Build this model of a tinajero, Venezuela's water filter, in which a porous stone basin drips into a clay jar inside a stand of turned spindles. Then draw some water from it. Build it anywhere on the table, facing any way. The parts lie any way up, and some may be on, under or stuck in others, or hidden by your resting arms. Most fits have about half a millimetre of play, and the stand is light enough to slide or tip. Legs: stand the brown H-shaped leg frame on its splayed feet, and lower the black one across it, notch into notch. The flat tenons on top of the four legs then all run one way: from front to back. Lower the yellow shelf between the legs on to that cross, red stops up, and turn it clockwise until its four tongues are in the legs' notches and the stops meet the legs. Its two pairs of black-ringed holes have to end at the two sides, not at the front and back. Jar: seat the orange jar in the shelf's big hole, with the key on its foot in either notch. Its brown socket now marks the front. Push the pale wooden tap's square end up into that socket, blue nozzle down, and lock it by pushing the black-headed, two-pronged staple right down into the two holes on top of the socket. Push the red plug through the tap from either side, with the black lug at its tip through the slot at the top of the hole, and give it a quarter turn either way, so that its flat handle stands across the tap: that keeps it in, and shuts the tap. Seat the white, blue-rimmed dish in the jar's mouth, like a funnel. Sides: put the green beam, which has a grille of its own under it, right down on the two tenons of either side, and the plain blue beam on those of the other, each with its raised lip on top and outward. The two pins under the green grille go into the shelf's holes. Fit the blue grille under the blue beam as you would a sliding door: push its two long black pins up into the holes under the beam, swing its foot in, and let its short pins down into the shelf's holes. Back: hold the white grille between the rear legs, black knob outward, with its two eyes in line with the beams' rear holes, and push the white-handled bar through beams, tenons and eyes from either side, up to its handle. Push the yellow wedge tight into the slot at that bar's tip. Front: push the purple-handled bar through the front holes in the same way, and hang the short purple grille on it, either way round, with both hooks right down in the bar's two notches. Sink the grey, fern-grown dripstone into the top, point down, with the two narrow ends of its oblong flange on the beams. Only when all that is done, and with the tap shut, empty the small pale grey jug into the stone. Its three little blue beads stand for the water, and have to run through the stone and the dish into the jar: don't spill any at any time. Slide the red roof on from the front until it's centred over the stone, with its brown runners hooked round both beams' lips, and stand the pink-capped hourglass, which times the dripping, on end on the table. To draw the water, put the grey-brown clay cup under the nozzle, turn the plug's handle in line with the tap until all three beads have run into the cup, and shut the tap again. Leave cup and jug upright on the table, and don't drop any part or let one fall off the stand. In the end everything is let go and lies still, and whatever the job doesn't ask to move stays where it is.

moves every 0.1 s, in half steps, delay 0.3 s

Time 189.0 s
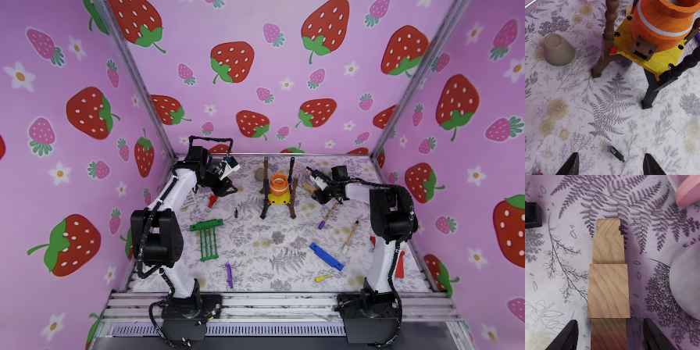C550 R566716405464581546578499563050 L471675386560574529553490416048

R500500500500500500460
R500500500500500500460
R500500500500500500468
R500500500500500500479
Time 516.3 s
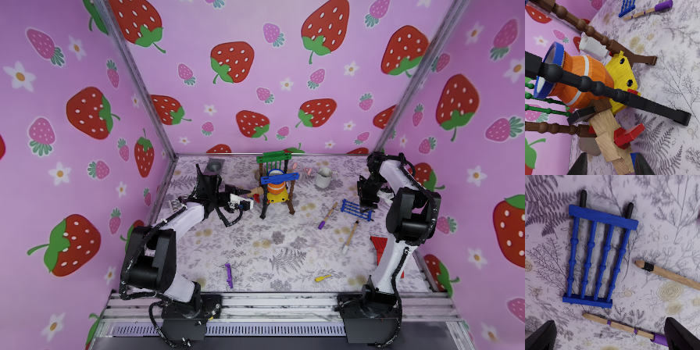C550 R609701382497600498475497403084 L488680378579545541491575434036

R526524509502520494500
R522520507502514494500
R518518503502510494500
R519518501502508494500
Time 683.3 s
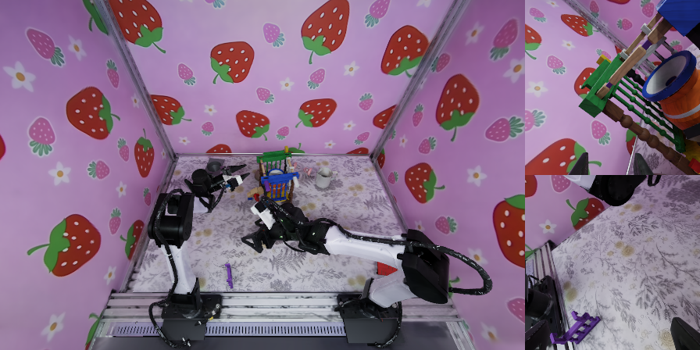C550 R488677335414547519539536585094 L485664401589489545535579450034

R469556440534450500500
R472558437533450502500
R475558439532452504500
R479554445529456504500
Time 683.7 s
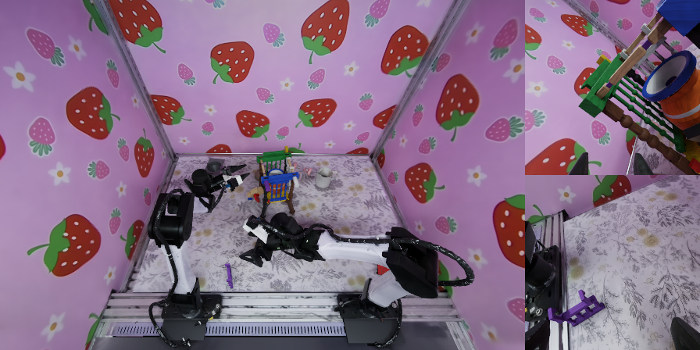C550 R484685326413548505519524595094 L485664401589489545535579450034

R482542457525464503500
R483536465521470505500
R485532469516474505500
R487534473513476502500
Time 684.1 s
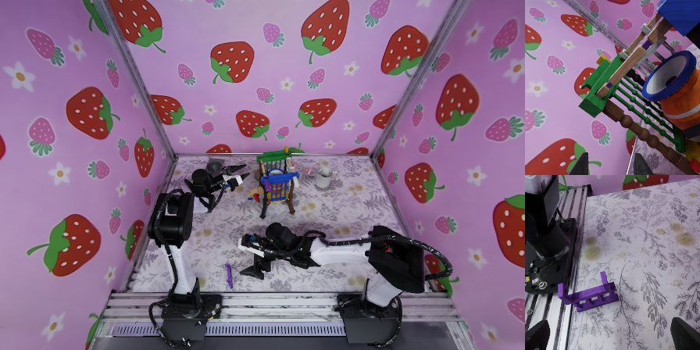C550 R482694317413550493499512599094 L485664401589489545535579450034

R491534476512480501500
R492526484509484502500
R491524486506488502500
R489524487506488502500
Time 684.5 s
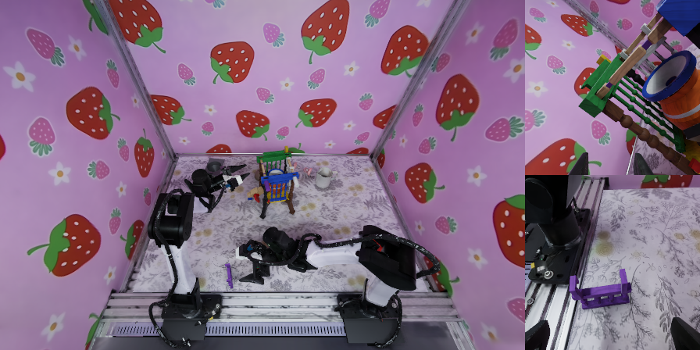C550 R481697314414549488489505599094 L485664401589489545535579450034

R488528486504488501500
R485528487504488501500
R486526489504490501500
R486516492503492502500
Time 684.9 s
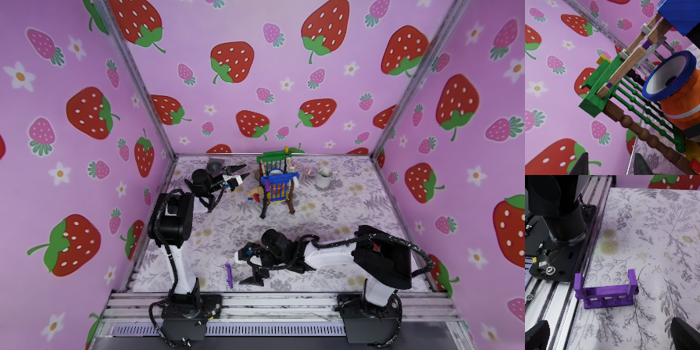C550 R480699312414549486485502599094 L485664401589489545535579450034

R488508496503494502500
R490504497502494504500
R490504497502494504500
R490504497502494504500
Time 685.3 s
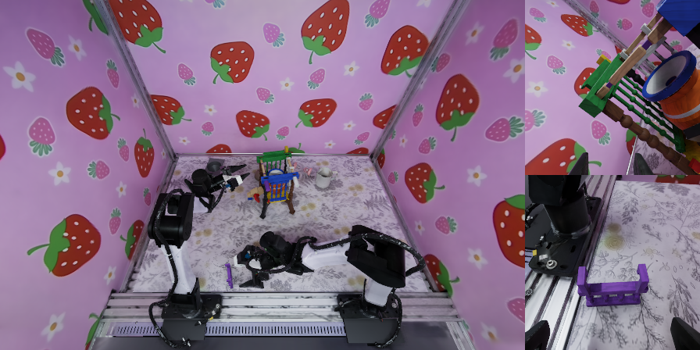C550 R479702311415550484483501599094 L485664401589489545535579450034

R490506497
R491506498
R493500500
R492494501
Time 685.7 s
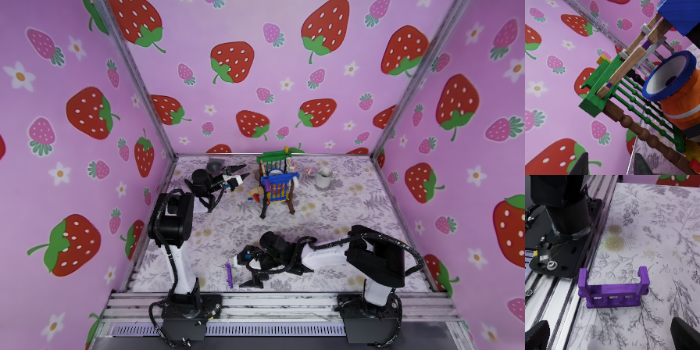C550 R479702311415550484482501598094 L485664401589489545535579450034

R494492501
R497496500
hold
hold
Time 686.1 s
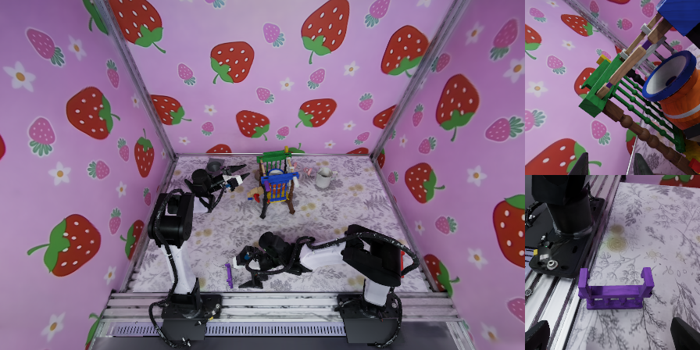C550 R478702311414549483480500598094 L485664401589489545535579450034

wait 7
R492508501
R483512503
R476518502500500497500
R472516504
R479508505
R482506504
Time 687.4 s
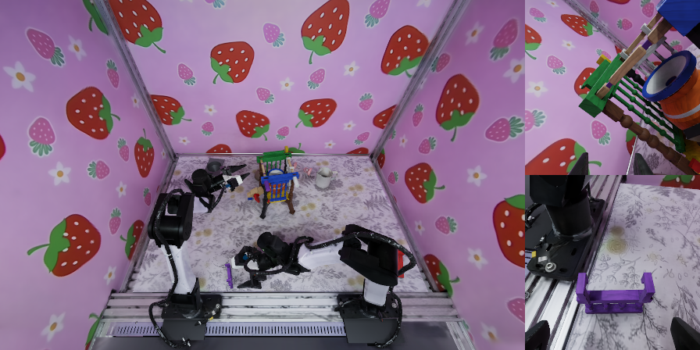C550 R476704310415550482479501598094 L485664401589489545535579450034

R483506503
R478506503
R478506503
R478504506
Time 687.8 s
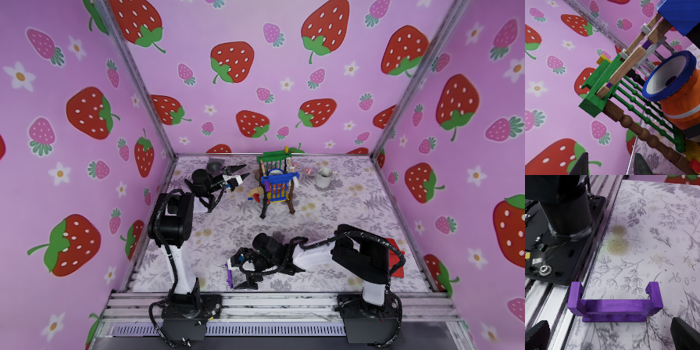C550 R474706310416550481478501598094 L485664401589489545535579450034

R480502507502506501500
R482502507500506500500
R487500508499506502500
R491500508499506502500
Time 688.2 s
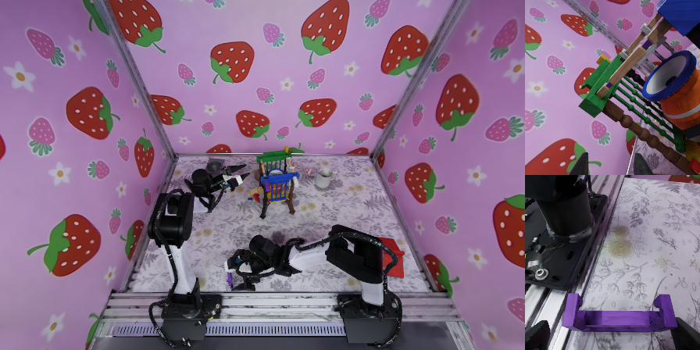C550 R471708309416551480477500597094 L485664401589489545535579450034

R496500509500506500500
R496498509
R496498509
R495498506
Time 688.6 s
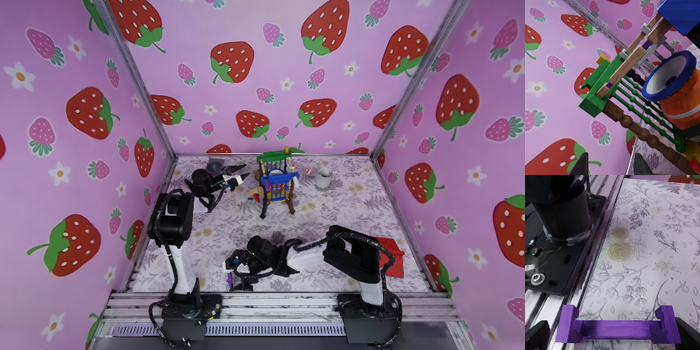C550 R470708309416551481478500597094 L485664401589489545535579450034

R495498506
R496498505
hold
hold
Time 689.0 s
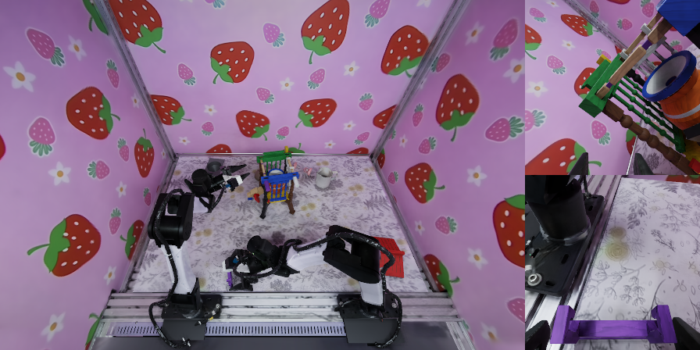C550 R470708310416551482479500598094 L485664401589489545535579450034

hold
R500500500500500500460
R500500500500500500460
R500500500500500500460
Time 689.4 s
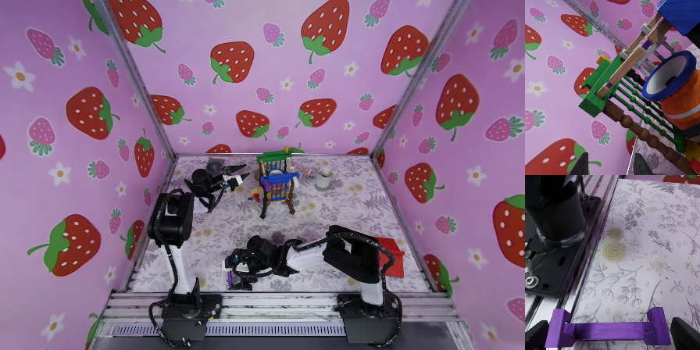C550 R469708310415550483480500598094 L485664401589489545535579450034

R500500500499500502460
R501500498499500502460
R501500498500500500460
hold
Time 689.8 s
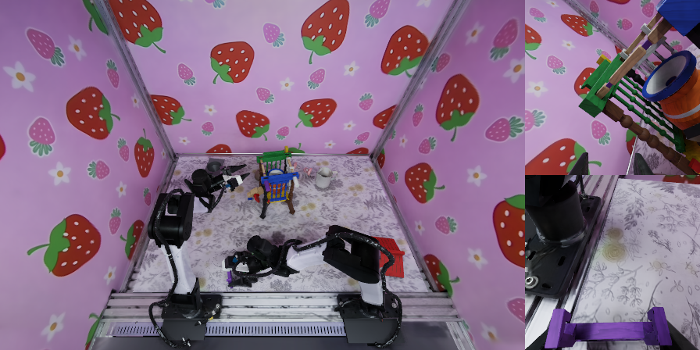C550 R469708310415550483480500598071 L485664401589489545535579450034

hold
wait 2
L489490502498496499540
L478480506495492496540
L471466516489484492538
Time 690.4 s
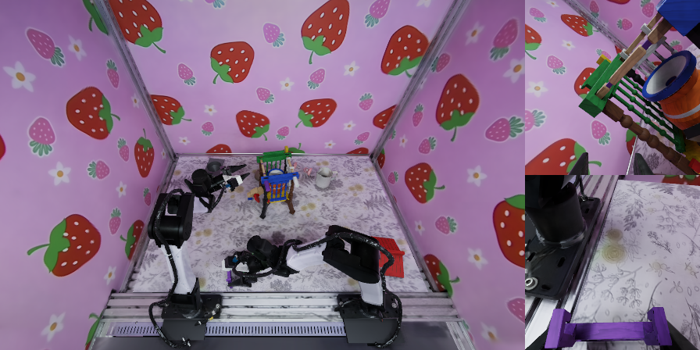C550 R469708310415550483480500598071 L485664401589489545535579450034

L464450526484478488518
L458432536482470484510
L456424547478466479500
L452424554475462477500
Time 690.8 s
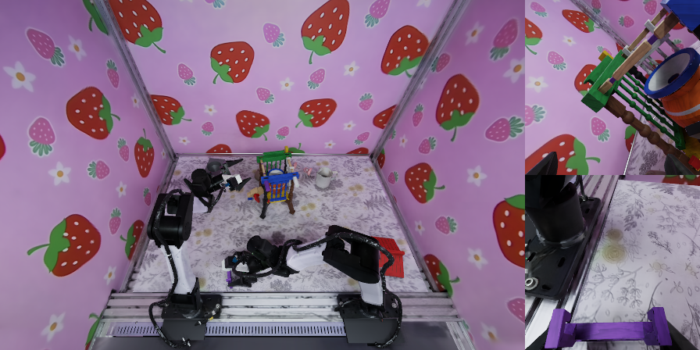C550 R469708310415550483480500598071 L483663403587490549538576448090

L448428556472460474500
R503486500 L445434551469458475500
R502470501 L443438550470458473500
R503450510500502500490 L441442546470458473500
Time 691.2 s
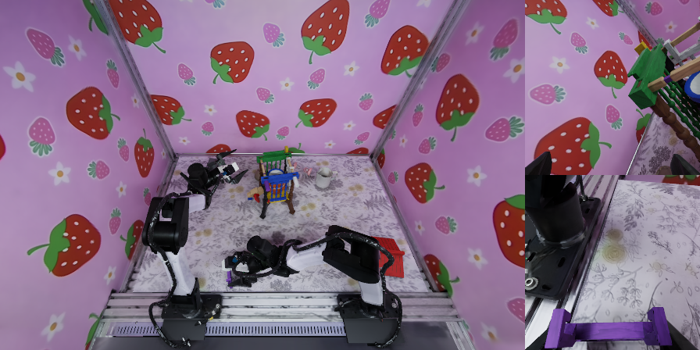C550 R469708310415550483480500598071 L478655409577489563553566447090

R500430520500506500490 L441444543470458473500
R492426544502518501490 L438448537470458473500
R485432564503528502490 L439448532471458471500
R481450583501540498490 L438450527474458471500
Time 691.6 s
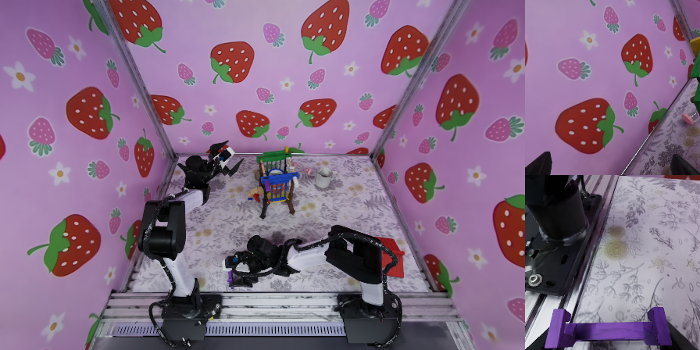C550 R470706310417553483481502598071 L471649417563493578569551449090

R481464600500550497490 L439454522474460471500
R475464611500554497490 L438458517476460472500
R471466613500556497490 L440458511476460472500
R480480587500544497490 L454460506485468479500
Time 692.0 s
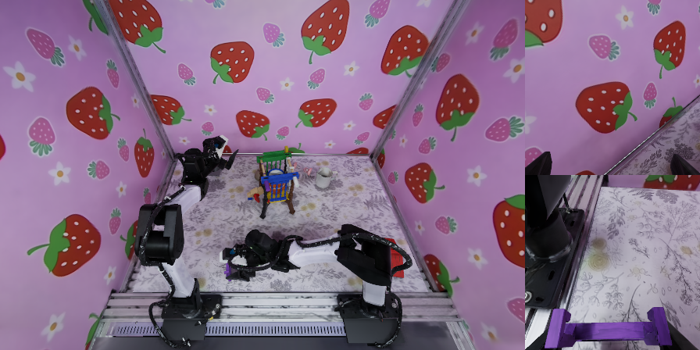C550 R468699318416554495494500600071 L464646422546499589584534457090

R482496586498544496490 L454460501485468479500
R485506591495546494490 L454462498485468479500
R485504581495538496490 L461460496490474483500
R484494590498542499490 L459458492490472483500
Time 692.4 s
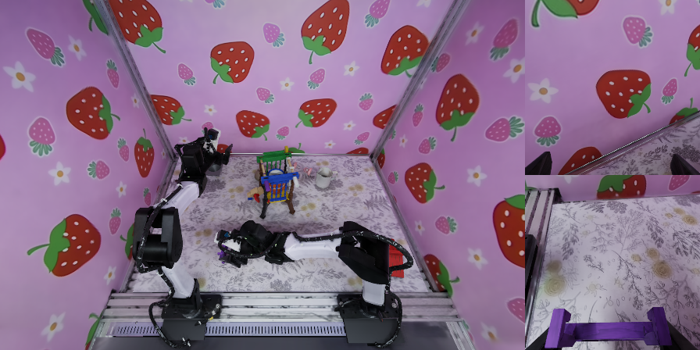C550 R464693330416553514516499599071 L457645424531507595593520468090

R482492596497544500490 L454458491489468482500
R481494583497538500490 L460458490492472484500
R484496590497542500490 L455460487492470484500
R486500597498546499490 L453464483491468481500
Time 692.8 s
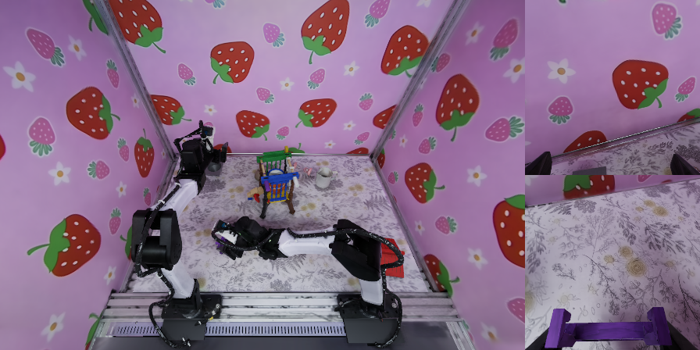C550 R460694340421555528533499594071 L451646425518516597597510480090

R487500585500540500490 L459464485492472484500
R490502592499542502490 L456462482493470482500
R493504597499546502490 L451464479490466483500
R492502588499540502490 L457466478493470485500
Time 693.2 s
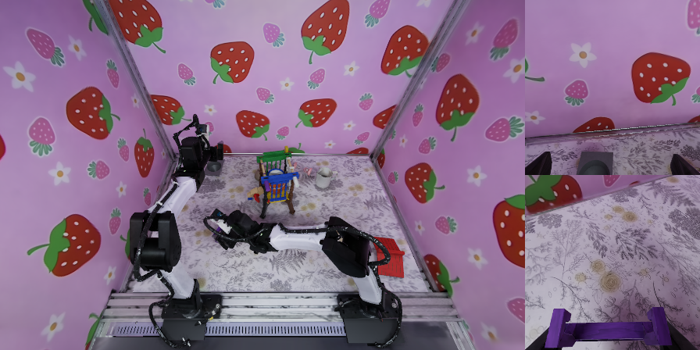C550 R456693351427555542549499587071 L446646424506524597600502493090

R494506595500542503490 L455468477493468485500
R498512598500546503490 L452474474492466484500
R498510588500540503490 L458472476495470486500
R504518590502542501490 L459474478496472489500
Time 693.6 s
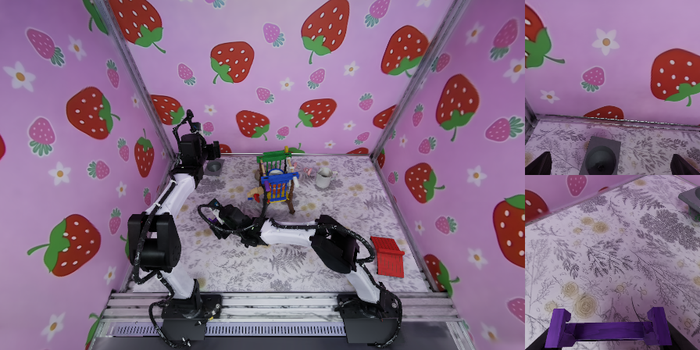C550 R454693362435554553563500577071 L441647422495532595600495507090

R509522586500542500490 L461478479497474490500
R506518584502540501490 L464476481499476492500
R511524576502536501490 L467476488500480493500
R517526565502532501490 L470478493502484494500
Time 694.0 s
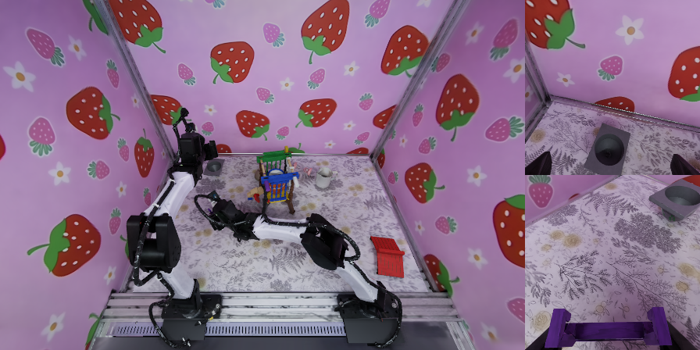C550 R451695373445553564576500565071 L436649420485539591598491520090

R518524556502528501490 L475480497504486495500
R515520551502524501490 L480484500504488498500
R514514542502520501490 L484484501504492498500
R513512537502518501490 L486482502504494498500
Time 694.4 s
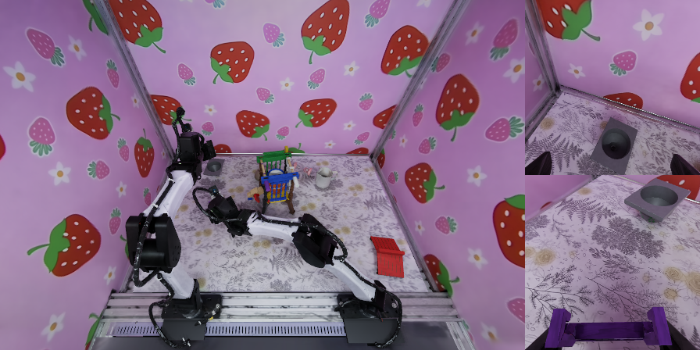C550 R451698381453552571584500555071 L433650419480542588596488527090

R515514533502516501490 L488482503504494501500
R513518532502516501490 L488482503504496501500
R515520533502516501490 L489482504504496501500
R515520533502514501490 L489484504504496501500
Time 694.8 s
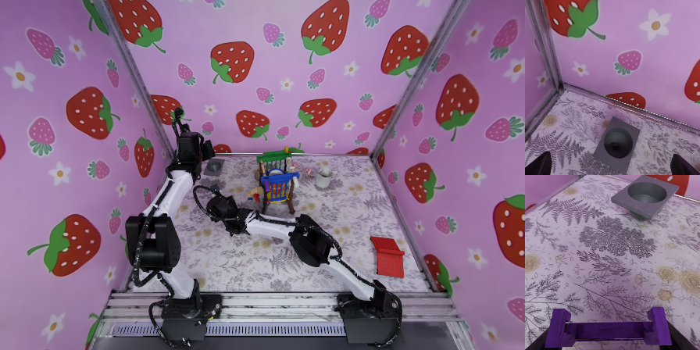C550 R451700384457552574587500550071 L432650419478543588595488529090

R513514529502512501490 L492486504
R513506527503510502490 L496494502
R509502524503510502490 L496498502
R508500523503510502490 L499498502
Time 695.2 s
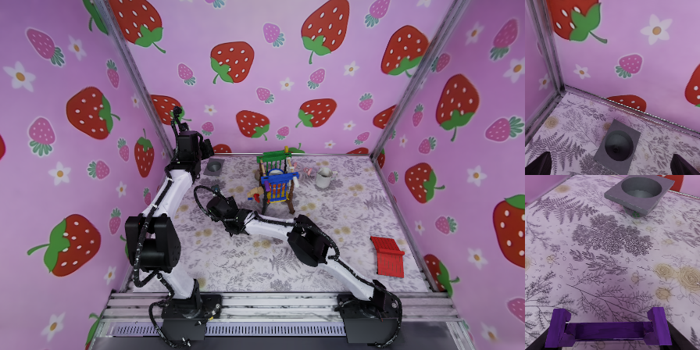C550 R452702385460553575588500547071 L431648419477541588594488530090

R508500523503508502490
R509502522503508502490 L502496501
R509504519502506501490 L502496501
R505504514 L502496501
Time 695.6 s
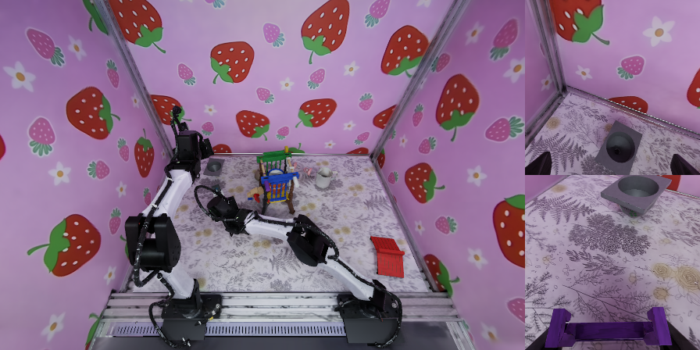C550 R452702386461552576589500546071 L431648419476541588594488531090

R500498507
R497496500
R497494498
R497494498
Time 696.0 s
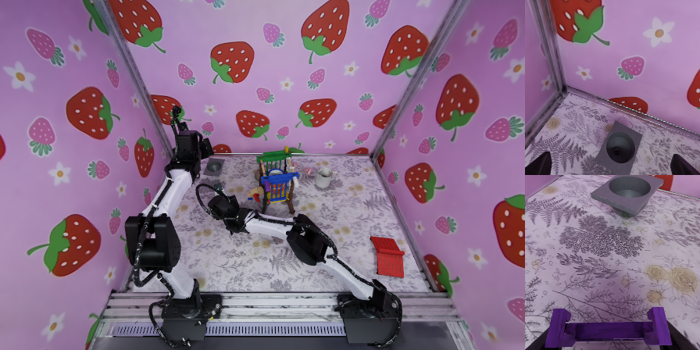C550 R454704388463552577590499543071 L431648419476541588594488531090

R497494498
R497496498
R497496498
R497498498
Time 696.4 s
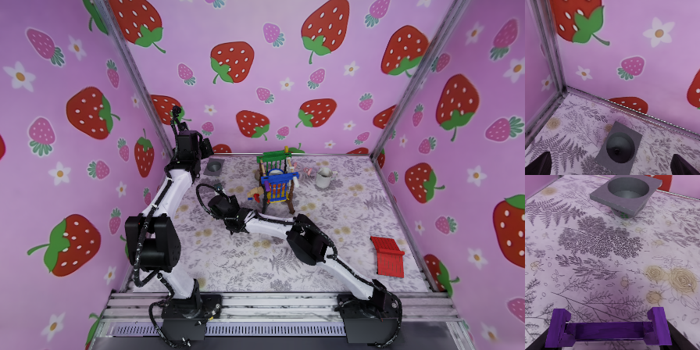C550 R454703389463551578590500543071 L431648419476541588594488531090

R498498499
hold
R500506500
R500514500
R500516500
R501524498
R502532497
R505536496
R505540496
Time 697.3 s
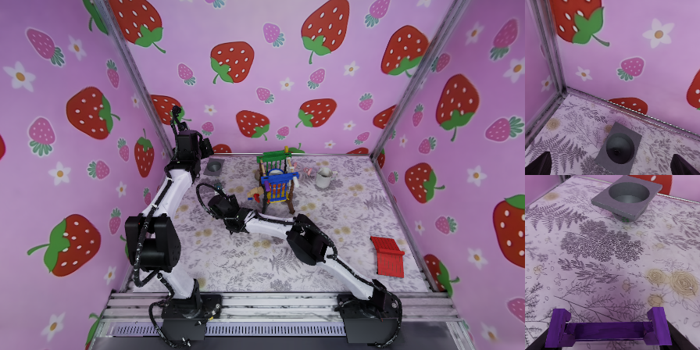C550 R453702389462550578590501543071 L431648419476541588594488531090

R506546495495500494490
R506548495495500494490
R506546495495500494490
R506540495496500495490
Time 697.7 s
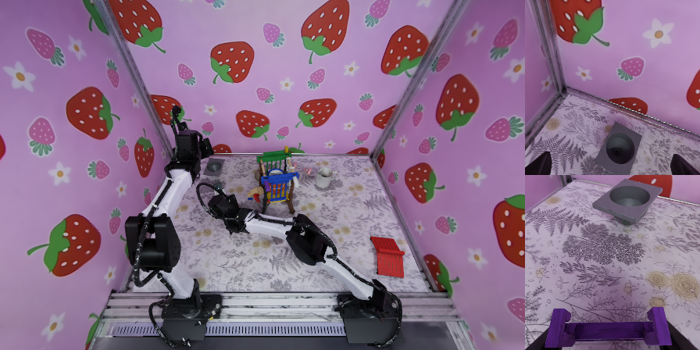C550 R453702389462549578590502543071 L431648419476541588594488531090

R506534495
R506532495
R508534496496500495490
R509534494496500495490
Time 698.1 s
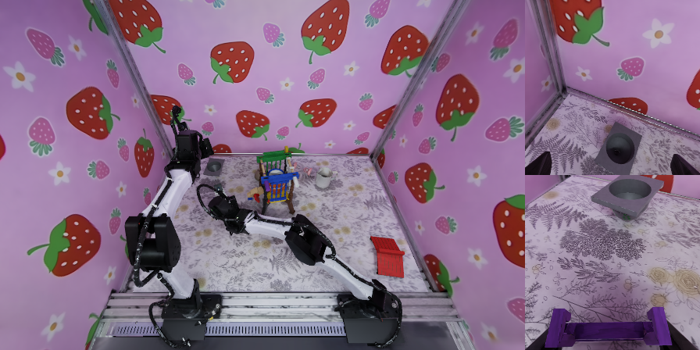C550 R453704389462549578590502543071 L431648419476541588594488531090

R508530496496500495490
R505520496
R501508498
hold
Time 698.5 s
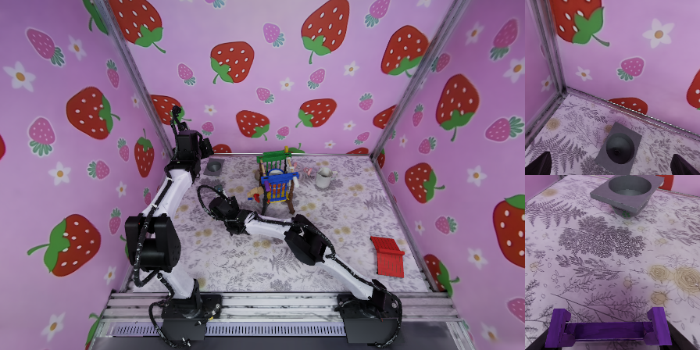C550 R453707389463550578590501543071 L431648419476541588594488531090

hold
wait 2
R503502500500500500524
R501502498500500500524
R501502498500500500521
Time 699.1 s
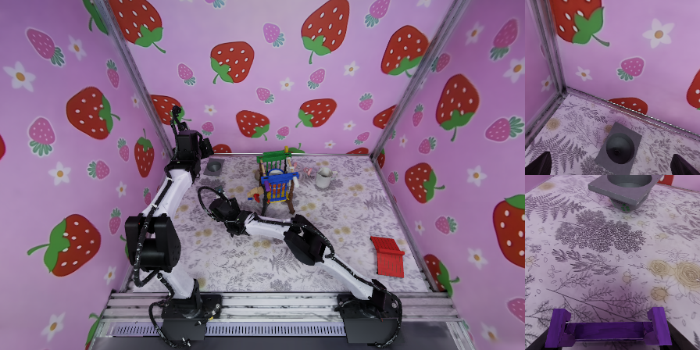C550 R454708389463551578590501543071 L431648419476541588594488531090

R499494502
R499492502
R499492502
R497492500
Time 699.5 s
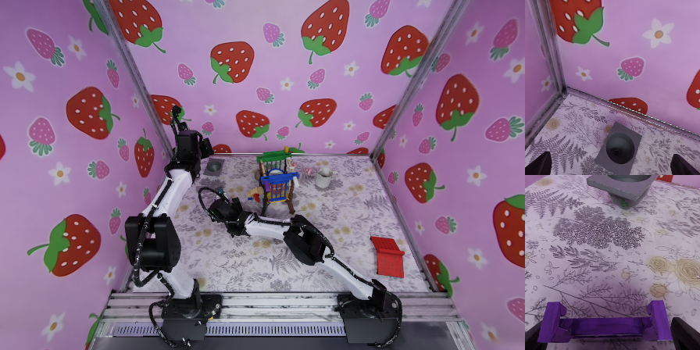C550 R454709388463551578590500543094 L431648419476541588594488531090

R497492500
R499492502
R499492502
R499492502
R497494500
R499494502
R499494502
R499494502
R497494500
R499494502
R497494500
R498494499
R499494502
R499494502
R503488485
R505482469
R515472456
R521454448
R517432440503498502500
R515422439506496502500
